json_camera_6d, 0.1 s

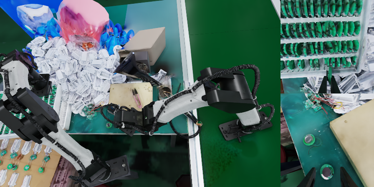R -73 123 766, -46 9 88, 49 -80 34, 42. L -428 -4 799, -2 40 92, -4 -91 40, 6. Camera 755, -15 -45 -88
{"right": {"position": [-0.073, 0.123, 0.766], "rotation": [-0.739, -0.589, -0.327, 0.488, -0.802, 0.344], "gripper": 0.042}, "left": {"position": [-0.428, -0.004, 0.799], "rotation": [-0.999, 0.031, -0.030, -0.040, -0.915, 0.402], "gripper": 0.006}}

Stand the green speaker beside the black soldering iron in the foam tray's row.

{"right": {"position": [-0.073, 0.123, 0.766], "rotation": [-0.739, -0.589, -0.327, 0.488, -0.802, 0.344], "gripper": 0.042}, "left": {"position": [-0.432, 0.013, 0.802], "rotation": [-0.998, 0.031, -0.060, -0.055, -0.885, 0.462], "gripper": 0.002}}
